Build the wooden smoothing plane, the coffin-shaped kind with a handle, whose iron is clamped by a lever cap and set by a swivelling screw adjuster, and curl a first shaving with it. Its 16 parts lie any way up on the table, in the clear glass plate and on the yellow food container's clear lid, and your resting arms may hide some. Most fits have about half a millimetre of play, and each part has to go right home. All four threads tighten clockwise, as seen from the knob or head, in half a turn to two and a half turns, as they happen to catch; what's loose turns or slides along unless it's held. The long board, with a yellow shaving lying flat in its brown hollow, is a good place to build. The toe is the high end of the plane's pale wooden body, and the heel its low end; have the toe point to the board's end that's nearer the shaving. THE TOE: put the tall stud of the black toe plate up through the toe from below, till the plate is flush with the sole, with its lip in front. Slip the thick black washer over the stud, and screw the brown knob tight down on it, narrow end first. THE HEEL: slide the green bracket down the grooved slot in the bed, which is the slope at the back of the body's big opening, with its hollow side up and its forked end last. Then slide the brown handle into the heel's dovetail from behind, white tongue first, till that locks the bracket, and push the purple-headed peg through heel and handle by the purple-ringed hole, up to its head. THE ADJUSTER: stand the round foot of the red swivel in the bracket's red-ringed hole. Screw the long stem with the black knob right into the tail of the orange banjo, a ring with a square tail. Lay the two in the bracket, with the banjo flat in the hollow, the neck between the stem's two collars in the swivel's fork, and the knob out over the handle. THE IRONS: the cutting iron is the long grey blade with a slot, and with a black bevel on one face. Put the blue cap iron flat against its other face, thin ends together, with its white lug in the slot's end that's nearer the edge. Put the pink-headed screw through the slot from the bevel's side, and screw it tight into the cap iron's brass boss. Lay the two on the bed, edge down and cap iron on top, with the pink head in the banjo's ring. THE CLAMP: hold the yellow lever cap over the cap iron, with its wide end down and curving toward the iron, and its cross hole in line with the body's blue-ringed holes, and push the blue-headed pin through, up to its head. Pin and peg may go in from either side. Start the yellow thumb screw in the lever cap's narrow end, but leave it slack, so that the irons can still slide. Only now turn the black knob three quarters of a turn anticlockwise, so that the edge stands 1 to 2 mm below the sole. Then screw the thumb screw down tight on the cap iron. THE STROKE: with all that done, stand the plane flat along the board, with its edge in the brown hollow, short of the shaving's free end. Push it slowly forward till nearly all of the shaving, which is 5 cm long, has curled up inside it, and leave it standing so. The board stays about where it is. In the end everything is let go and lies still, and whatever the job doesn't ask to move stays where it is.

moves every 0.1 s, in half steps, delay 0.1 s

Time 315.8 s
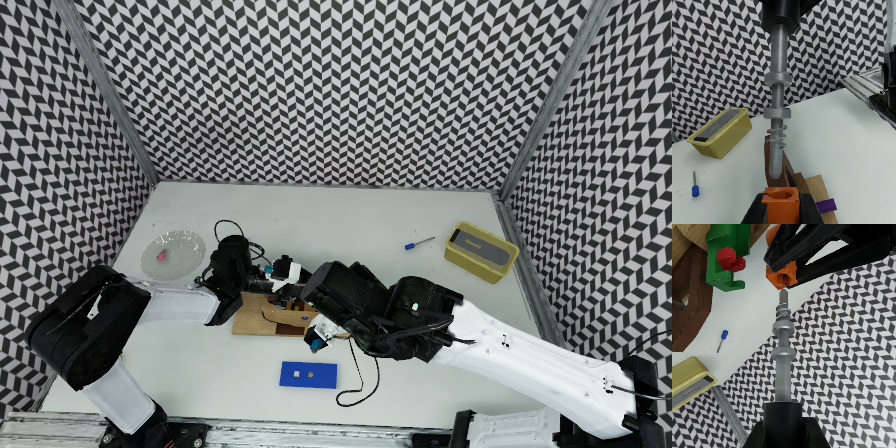C550 R509640335495563577432441544020 L495661342599504489488531406017

R488510501496496504490
R488512501496496504490
R488516503496496502490
R488518503494498502490
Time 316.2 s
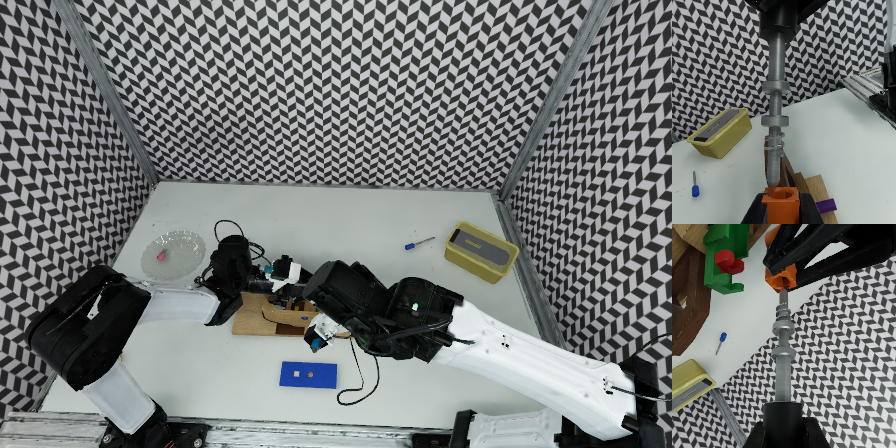C550 R508641336494563577432440543020 L495661342599504489488531406017

R490514500
R492512500
R492512498
R492512500
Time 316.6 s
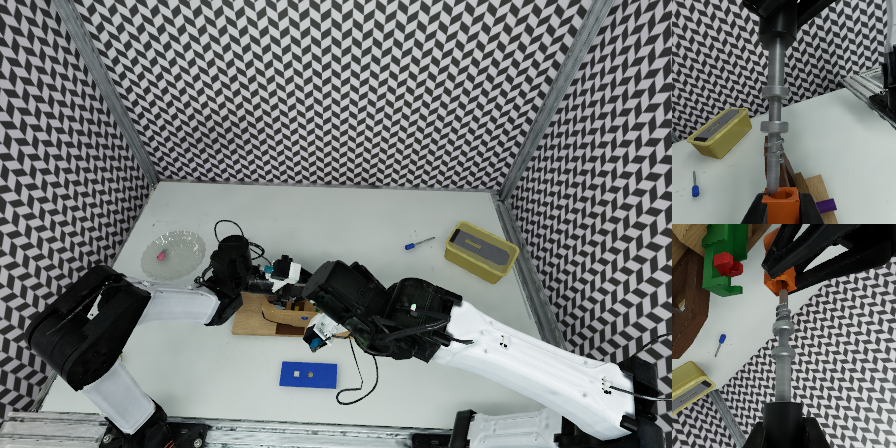C550 R507641336493563577433440543020 L495661342599504489488531406017

R492512498
R494510500
R496506498
hold
